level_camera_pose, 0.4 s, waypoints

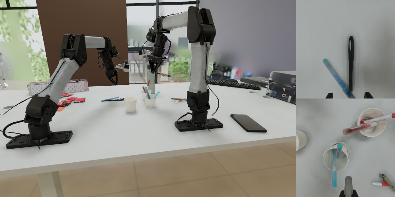R 29 129 906, -21 97 14, 55 0 83, 8. L -203 212 984, 26 96 9, 18 4 -98, 36. Camera 329, 0 31 95, 100 0 0
R507532477479597514555500583008 L449553496526596509518504402036

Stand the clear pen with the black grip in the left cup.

R502522472474594522559497581000 L448555495523597505519501402036
